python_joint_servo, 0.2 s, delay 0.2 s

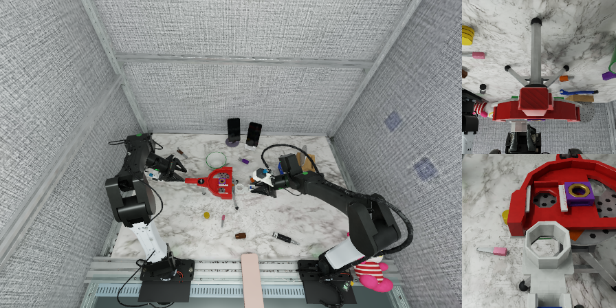R joints 24 93 56 -16 -53 -46, 288 -32 149, 2 87 -49, 100 -2 0, 26. L joints 15 111 95 -89 43 -68, 334 271 173, -1 -70 -71, 100 -2 1, 43. Camera -100 82 882, 62 -2 -79, 0 -100 2
right.servo_j([0.419, 1.625, 0.984, -0.279, -0.917, -0.808])
right.gripper.move(0.026)
left.servo_j([0.254, 1.934, 1.652, -1.545, 0.747, -1.192])
left.gripper.move(0.043)

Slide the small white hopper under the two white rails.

right.servo_j([0.440, 1.635, 0.983, -0.247, -0.905, -0.783])
right.gripper.move(0.000)
left.servo_j([0.208, 1.914, 1.552, -1.431, 0.760, -1.253])
left.gripper.move(0.042)
